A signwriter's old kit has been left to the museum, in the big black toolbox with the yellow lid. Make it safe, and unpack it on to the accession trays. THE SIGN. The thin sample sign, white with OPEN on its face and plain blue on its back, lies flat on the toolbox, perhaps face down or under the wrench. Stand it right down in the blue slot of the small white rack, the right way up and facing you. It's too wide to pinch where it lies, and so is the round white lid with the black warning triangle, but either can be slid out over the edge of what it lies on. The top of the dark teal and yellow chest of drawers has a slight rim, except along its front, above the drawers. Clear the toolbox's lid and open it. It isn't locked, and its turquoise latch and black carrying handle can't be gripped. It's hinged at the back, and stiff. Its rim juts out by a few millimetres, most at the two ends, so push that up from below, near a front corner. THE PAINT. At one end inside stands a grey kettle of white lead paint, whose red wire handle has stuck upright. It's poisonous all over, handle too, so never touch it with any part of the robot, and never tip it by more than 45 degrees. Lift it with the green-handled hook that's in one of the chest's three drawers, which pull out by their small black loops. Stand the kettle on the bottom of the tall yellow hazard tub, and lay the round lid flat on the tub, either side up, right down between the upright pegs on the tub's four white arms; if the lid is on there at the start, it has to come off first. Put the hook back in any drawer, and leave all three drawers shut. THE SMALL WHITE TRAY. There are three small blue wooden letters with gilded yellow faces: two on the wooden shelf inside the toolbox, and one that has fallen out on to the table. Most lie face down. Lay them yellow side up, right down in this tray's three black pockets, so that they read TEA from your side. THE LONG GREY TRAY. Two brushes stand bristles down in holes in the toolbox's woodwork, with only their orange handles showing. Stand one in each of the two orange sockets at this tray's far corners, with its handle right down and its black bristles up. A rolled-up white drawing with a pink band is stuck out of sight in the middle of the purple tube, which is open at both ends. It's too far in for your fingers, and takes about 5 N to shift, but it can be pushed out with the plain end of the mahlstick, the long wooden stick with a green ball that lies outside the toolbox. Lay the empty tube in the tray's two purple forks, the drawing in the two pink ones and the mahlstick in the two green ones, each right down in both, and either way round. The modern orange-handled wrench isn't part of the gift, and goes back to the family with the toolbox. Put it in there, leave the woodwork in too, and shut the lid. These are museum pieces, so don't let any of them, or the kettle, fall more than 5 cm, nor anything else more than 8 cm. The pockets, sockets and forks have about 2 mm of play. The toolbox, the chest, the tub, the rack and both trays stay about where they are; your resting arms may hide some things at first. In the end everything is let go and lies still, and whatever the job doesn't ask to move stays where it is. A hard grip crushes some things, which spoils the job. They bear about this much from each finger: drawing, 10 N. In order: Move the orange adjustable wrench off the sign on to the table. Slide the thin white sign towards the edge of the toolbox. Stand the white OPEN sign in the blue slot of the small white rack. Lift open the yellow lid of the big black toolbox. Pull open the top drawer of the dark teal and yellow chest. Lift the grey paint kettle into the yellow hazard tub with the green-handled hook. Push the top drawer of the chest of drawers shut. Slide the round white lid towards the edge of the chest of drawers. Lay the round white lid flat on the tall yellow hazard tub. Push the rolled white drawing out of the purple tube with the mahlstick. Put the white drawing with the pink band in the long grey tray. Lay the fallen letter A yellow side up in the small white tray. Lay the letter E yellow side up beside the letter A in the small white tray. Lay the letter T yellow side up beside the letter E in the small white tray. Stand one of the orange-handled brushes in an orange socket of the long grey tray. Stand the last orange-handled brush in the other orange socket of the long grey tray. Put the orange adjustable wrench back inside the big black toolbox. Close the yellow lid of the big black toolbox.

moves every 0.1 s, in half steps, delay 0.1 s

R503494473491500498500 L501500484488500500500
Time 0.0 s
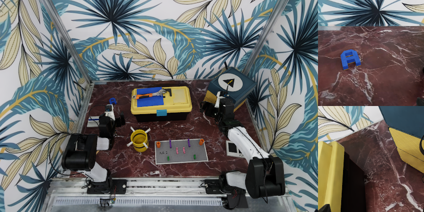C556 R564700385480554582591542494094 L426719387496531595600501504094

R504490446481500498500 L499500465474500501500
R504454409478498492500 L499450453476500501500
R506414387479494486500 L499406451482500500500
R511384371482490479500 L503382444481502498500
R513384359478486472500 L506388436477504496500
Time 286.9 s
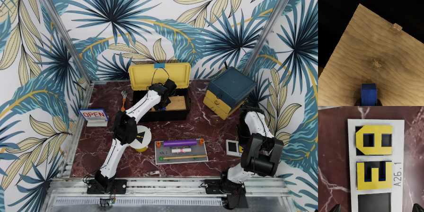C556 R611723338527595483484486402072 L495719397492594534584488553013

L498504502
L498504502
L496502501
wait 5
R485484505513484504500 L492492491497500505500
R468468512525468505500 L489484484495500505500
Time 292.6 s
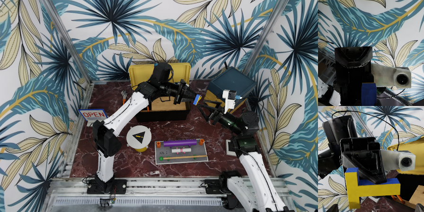C556 R539649354422493562548557567078 L539646358595517474527416547012

R498468513511506502500 L500496498
R494466511511504502500 L500496498
R490466512509502502500 L500496498
R490464512509502502500 L500496498
R496462509511504502500 L498496498
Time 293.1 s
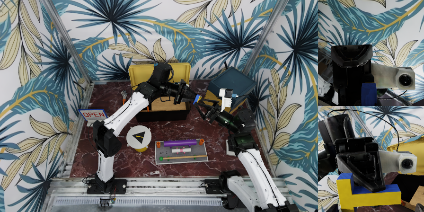C556 R537649356422493562548557567078 L539646358595517474528416547012

R499464506511504502500 L498496500
R503466504511504502500 L498496500
R505466503511504502500
R505466503511504502500 L498496500
R502466502511502502500
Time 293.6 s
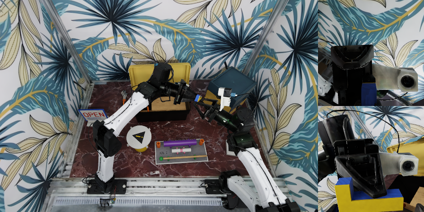C556 R537648357422493562548557567078 L539646358595517474528416547012

R502472502508502500500
R502484502
R502494502
hold
L500496498
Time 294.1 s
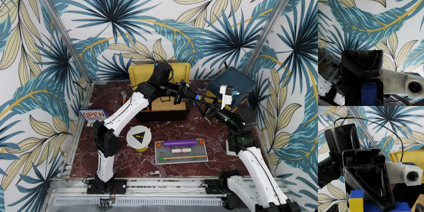C556 R537644357423490563549554569078 L539646358595517474528416547012

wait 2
R500502500500500500494
R498502498500500500494
R500502498500500500488
R500502500500500500488
R500502500500500500488
R500502500500500500488
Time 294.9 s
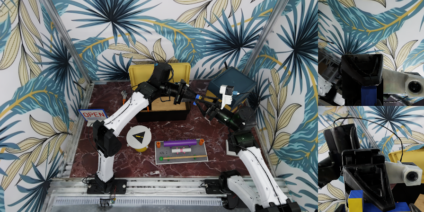C556 R537644357423490563549554568060 L539646358595517474527416547012

R500502498500498500488
R497502496500498500488
R497502496500498500488
R497502496500498500494
R500502498500498500494
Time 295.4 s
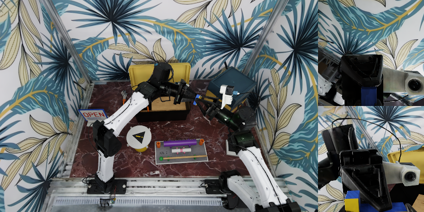C556 R537644357423490563549554568055 L539646357595516474527416547012

R500502498500498500494
R500500498500498500504
hold
R497502496
R497502496
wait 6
L498500500500500500514
L498500500500500500512
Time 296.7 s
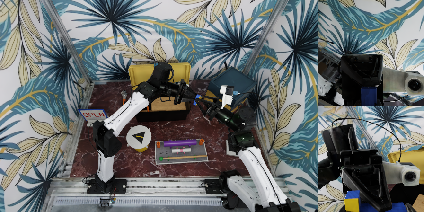C556 R537644357423490563549554569055 L539646358595517474527416547016

L498500500500500500508
R504502507
R506502509498506500500
R506502509498506500500
R504502507498506500500
R504502507
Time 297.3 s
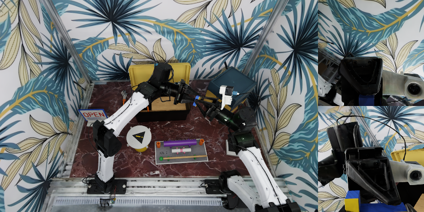C556 R537644356421489561547553570055 L539646358595517474527416547024

R504502507
R503502504
hold
hold
hold
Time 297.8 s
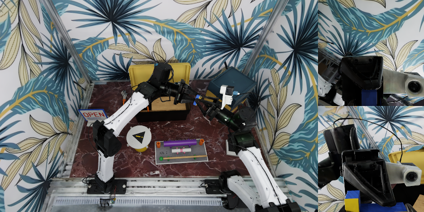C556 R537644357423490563549554569055 L539646358595517474527416547024

hold
hold
hold
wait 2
R520516486492502500500 L470500504498502502500
R540534474482504500500 L440502506498506502500
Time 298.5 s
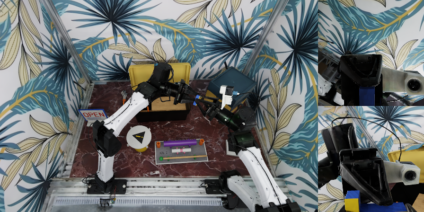C556 R537645357423490563549555568055 L539646357595516473528416546024

R568568472463524499500 L411528522513498512500
R584600481445544501500 L392554540524488520500
R582620484431556501500 L386596553544480536514
R587634489423566503500 L385632559554474548514
R593636488419574504500 L386652561563472563508
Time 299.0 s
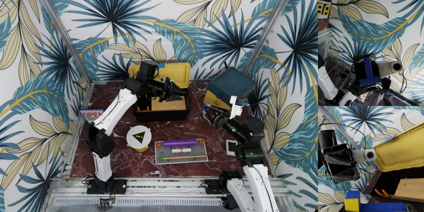C556 R551655349441506580563566541055 L519653366594530486533412534037

R598638489417578504500 L383656558569474572500
R596628481421578501500 L387638555574480577500
R597610475427576502500 L388624553577486581500
R594600471431576501500 L390612552574490585500
R592598472433576501500 L390606554571492590500
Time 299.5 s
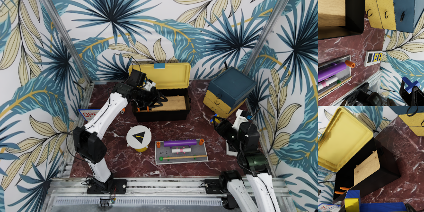C556 R565676347474543587567572484055 L501675372577562514562422507037

R586600473431574501500 L393598556567494593500
R586598473433574501500 L397590557566496595500
R586592473435576501500 L405578554562498596500
R584588473437576500500 L414566550558500597500
R586586473438576498500 L432554538545500581500
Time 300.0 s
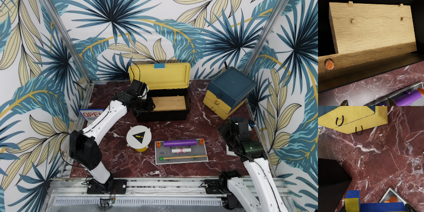C556 R580698342509581558547548426055 L483696378533584544594471484037

R584586471438576498500 L446546527531500565500
R584584471438576498500 L462526522521498543500
R582582470440574496500 L473512518515496526500
R578580474442570495500 L483502516509496516500
R575576479446566494500 L488502511506496511500
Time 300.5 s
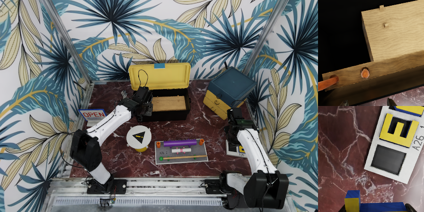C556 R595719339526596509507507401055 L477702381513584553598496481037

R559570488462550495500 L491500508504498509500
R544566493475534495500 L493500507504498507500
R524556487485520495500 L495502507504498507500
R514558479487512496500 L497502505
R509544472487510496500 L499502504
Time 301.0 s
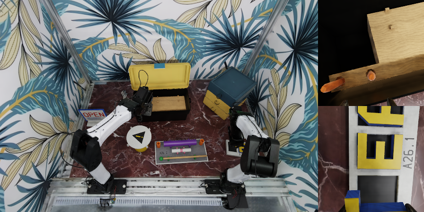C556 R601732339526596488488490401055 L476701381510583555598501482037

R509526474489508496500 L500504502
R509510482493508495500 L500504502
R509506482491508496500 L502504502
R508506478489508498500 L502504502
R508506476489506498500 L502504502
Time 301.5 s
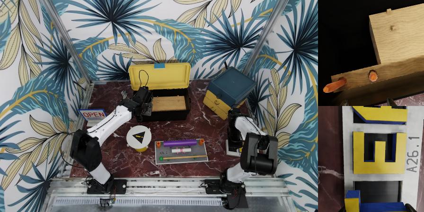C556 R601735339526596487487490401055 L475701381509582556598502482037

R506506478489506498500
R504504479491504498500
R501502484492502500500
R500500488
R499500494
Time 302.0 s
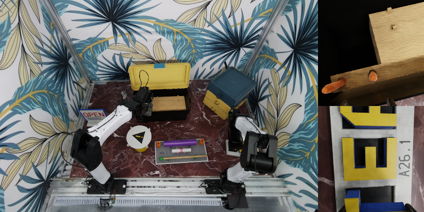C556 R602735336527595482484486402055 L476702382509583555598502482037

hold
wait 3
R497504505502500500500
R496508509502502500500
R496512509
R496514509
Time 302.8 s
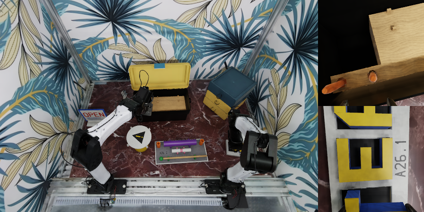C556 R602736335526594480482484403055 L476702382509583556598502482037

R498514511
R498516511
R498512511
R498508511
R495504515506500499500
